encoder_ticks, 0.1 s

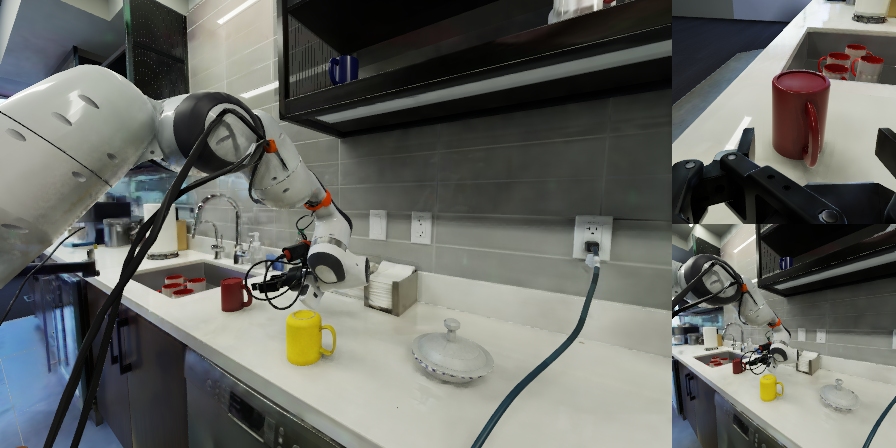R joints -3 40 8 -97 65 92 44, 554 291 101, -34 92 -20, 94 35 0, 89. Camera 109 -429 359, 73 67 -9, 68 -74 0
2017,2497,2136,940,2789,3092,2543,89

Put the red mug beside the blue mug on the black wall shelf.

2024,2501,2140,938,2792,3105,2539,89
